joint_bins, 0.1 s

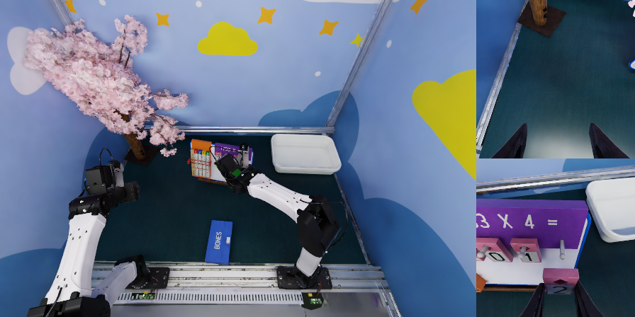R joints 46 99 80 -34 43 41, 384 -80 198, 79 -16 -59, -20 -98 0, 28. L joints 12 55 55 -49 1 1, 264 361 212, 65 12 -75, 19 -98 0, 63. Camera -135 -51 894, 63 -1 -78, 0 -100 1

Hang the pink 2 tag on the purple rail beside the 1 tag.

127 129 128 129 127 127 0 128 128 128 129 128 129 169
